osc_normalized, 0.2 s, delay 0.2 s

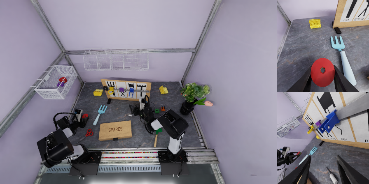R 353 -20 133, 74 67 -9, 51 -64 -58, 62. L 287 383 63, 83 -22 -51, -26 -97 0, 47. Camera -120 -66 886, 63 0 -77, -1 -100 -1

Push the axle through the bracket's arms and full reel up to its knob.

[-0.029, -0.027, -0.062, -0.163, -0.037, 0.147, -0.34, 0.000, 0.000, 0.000, 0.000, 0.000, 0.000, 0.12]
